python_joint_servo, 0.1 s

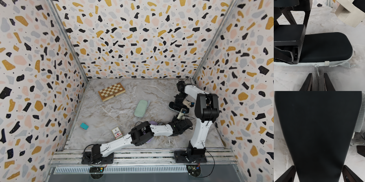R joints 0 118 85 -57 -1 113, 385 -297 43, 1 3 -100, -93 38 0, 77. L joints -75 163 131 -1 -46 -23, 302 -309 26, 86 -36 -37, -39 -92 -1, 18. Camera -145 62 870, 64 -2 -77, -1 -100 1
right.servo_j([0.004, 2.057, 1.491, -1.001, -0.025, 1.977])
right.gripper.move(0.077)
left.servo_j([-1.307, 2.848, 2.288, -0.020, -0.798, -0.407])
left.gripper.move(0.018)

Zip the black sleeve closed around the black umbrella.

right.servo_j([0.003, 2.064, 1.489, -1.016, -0.013, 1.976])
right.gripper.move(0.036)
left.servo_j([-1.306, 2.846, 2.285, -0.011, -0.800, -0.402])
left.gripper.move(0.010)
